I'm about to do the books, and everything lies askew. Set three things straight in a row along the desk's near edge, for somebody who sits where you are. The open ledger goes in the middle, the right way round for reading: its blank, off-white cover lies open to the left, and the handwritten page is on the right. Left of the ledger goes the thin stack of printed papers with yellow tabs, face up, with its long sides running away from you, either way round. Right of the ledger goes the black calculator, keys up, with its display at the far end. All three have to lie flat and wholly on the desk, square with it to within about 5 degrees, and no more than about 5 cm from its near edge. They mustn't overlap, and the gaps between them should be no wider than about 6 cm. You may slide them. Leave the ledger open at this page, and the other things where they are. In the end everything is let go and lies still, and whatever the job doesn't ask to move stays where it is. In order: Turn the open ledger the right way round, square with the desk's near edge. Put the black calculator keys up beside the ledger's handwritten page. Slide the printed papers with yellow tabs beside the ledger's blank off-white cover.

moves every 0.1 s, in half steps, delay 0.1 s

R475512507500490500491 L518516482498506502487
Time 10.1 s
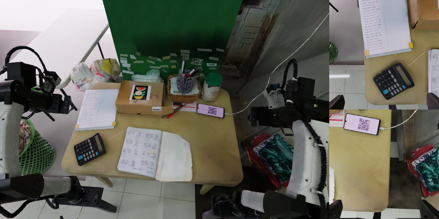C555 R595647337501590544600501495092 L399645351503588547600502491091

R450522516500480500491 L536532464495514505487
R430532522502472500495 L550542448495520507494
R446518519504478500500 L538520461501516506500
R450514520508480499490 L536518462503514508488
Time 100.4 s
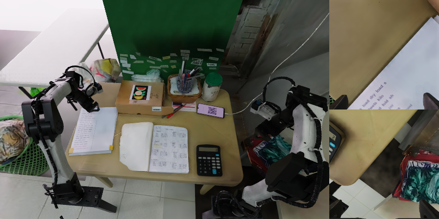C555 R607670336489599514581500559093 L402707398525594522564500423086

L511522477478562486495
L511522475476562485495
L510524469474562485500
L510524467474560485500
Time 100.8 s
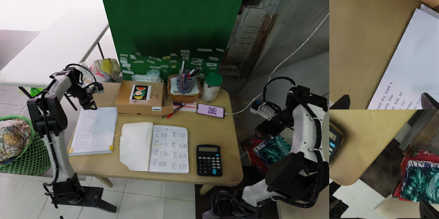C555 R607670336489599514581500559093 L401706401529595511539499408082

L513546458474544485500
L515566454476528485500
L515574456476516485500
L514576464478508484500
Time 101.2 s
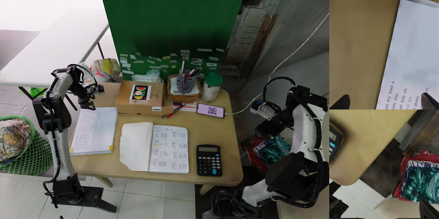C555 R607670336489599514581500559093 L401709399530595502523495403082

L511566473482506486500
L511558473486504486500
L510550467488502487500
L511542458488502487500
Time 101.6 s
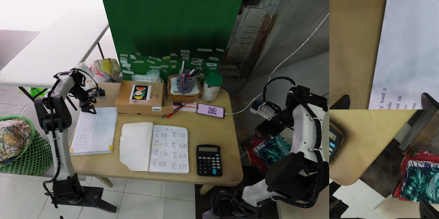C555 R607670336489599514581500559093 L402716395531595497521490403082

L508522449495500489500
L509512437495500489500
L510512430493498489500
L509512441493498489500
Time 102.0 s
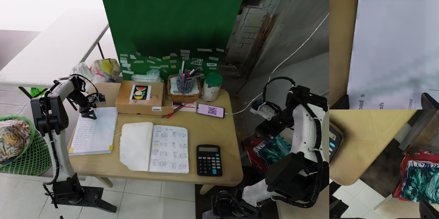C555 R607670336489599514581500559093 L402717388532595497522490403082

L525512455493500491500
L538512461493500491500
L549512468491500491500
L557510471489500489500
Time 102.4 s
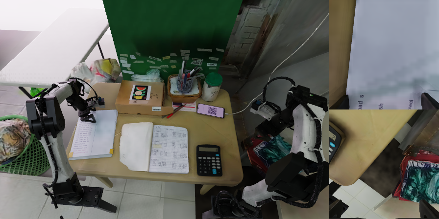C555 R607670336489599514581500559093 L403717384532595500522492403082

L567510474489500489500
L567510474489500489500
L555510475489498489500
L550510478489498489500
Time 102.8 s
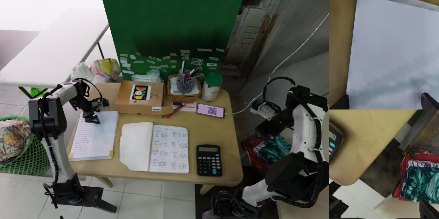C555 R607670336489599514581500559093 L410717383532595499520492402082

L544510479489498489500
L544510477489498489500
L544510477489498489500
L544510477489498489500
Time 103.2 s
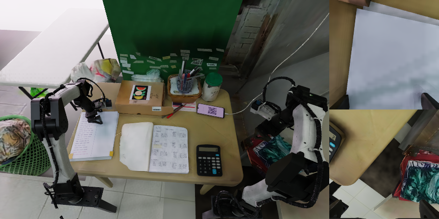C555 R607670336489599514581500559093 L413717383531595499520492402082

L544510477489500489500
L544510477489500489500
L538510477489500489500
L530510478487498489500
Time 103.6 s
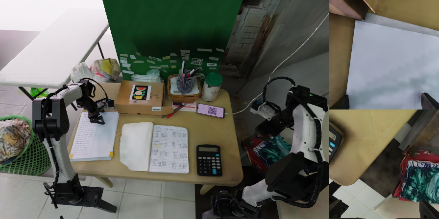C555 R607670336489599514581500559093 L416717382531595499520493402082

L526508479487498489500
L524508479489498489500
L524508479489498489500
L524510479489500489500
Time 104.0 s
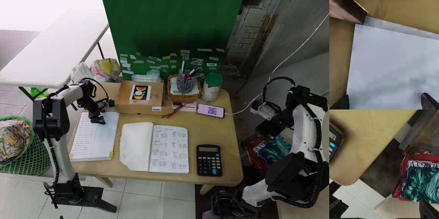C555 R607670336489599514581500559093 L416717382532595499521492402082

L522510479489500489500
L518510480489500491500
L510510483489500495500
L504510483490500497500
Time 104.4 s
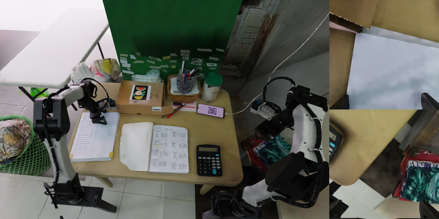C555 R607670336489599514581500559093 L419717382536593498520490403082

L500510486492500499500
L497510488492500501500
L495512491492500501500
L495510491494500501500
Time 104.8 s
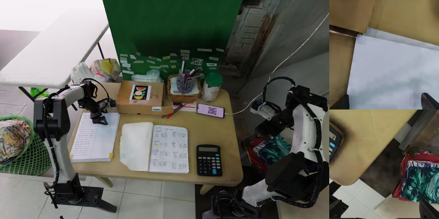C555 R607670336489599514581500559093 L420717381536593497520489403082

L495510491494500501500
L495510491494500501500
L495510491494500501500
L497510490494500501500
L497510490
L499510490
L497510490
L499510490
L497510490
L502510482494502501500
L503510475494506501500
L506510467494508501500
L505510461494508501500
L507510457494510501500
L507510459494510503500
L507510459494510503500
L507510459495510505500
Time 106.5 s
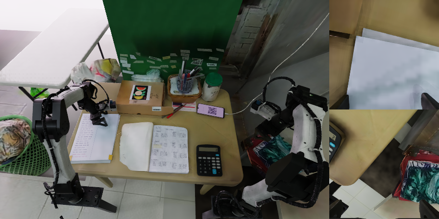C555 R607670336489599514581500559093 L420717378538593497518489402082

L509510459495510505500
L508510465495510505500
L506510469495508505500
L505510473495506505500
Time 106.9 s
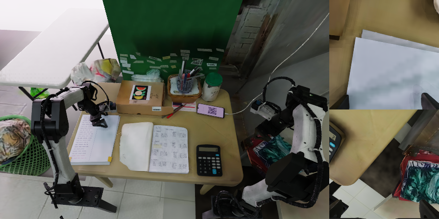C555 R607670336489599514581500559093 L421717377538592496516489402082

L505510473495508505500
L505510473495508505500
L505510473495506505500
L505510473495506505500
L505510473495506505500
L505510473495506505500
L505510473495508505500
L505510473495506505500
L505510473495506505500
L505510473495506505500
L501502490495506505500
L499494506495508505500
L497466508495508505500
L497438508496506504500
L493410507505502505500
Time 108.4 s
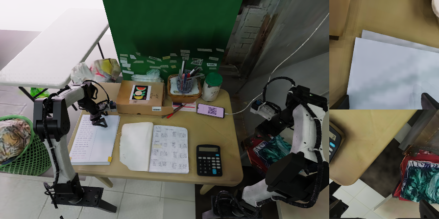C555 R607670336489599514581500559093 L421715376538592489516482403082

L487382510513496507500
L474368501519482508500
L463352492525468511500
L454342487532458512506
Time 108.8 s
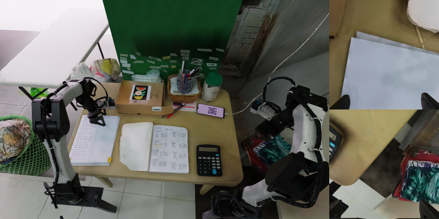C555 R607670336489599514581500559093 L421704373538592488521479404082

L443352479532450514506
L441368475528446515507
L441380475526444515500
L443380475526444515505
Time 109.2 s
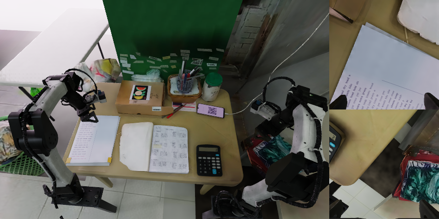C555 R607670336489599514581500559093 L414685367535594504544488411090

L440378473526444515500
L454406485524458513500
L466434498522474512500
L477456513521486510500
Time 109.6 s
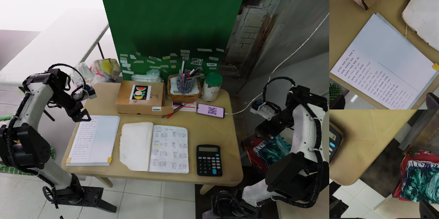C555 R607670336489599514581500559093 L409675362530595512561490421093

L478462519523490509500
L478462521523492509500
L478462521525494509500
L482462522525496509500
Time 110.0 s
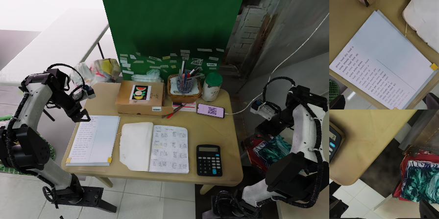C555 R607670336489599514581500559093 L408674361529595513564491423093

L488468522523498507500
L492478521517500504500
L496492521510500503500
L498498516
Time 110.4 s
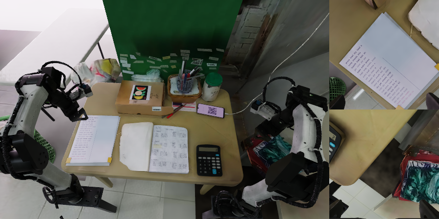C555 R607670336489599514581500559093 L407671362526594520564499424093

L499498512
L501498506
hold
hold
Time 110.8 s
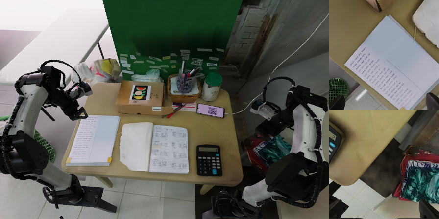C555 R607670336489599514581500559093 L407670364525594523565501424093

hold
hold
hold
hold
hold
L502504500
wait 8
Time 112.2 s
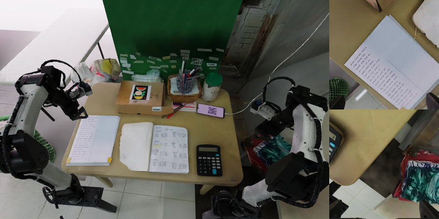C555 R607670336489599514581500559093 L407670364525594522565501424093

hold
hold
hold
hold
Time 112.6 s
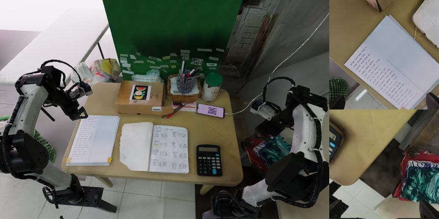C555 R607670336489599514581500559093 L407670364525594522565501424093

done
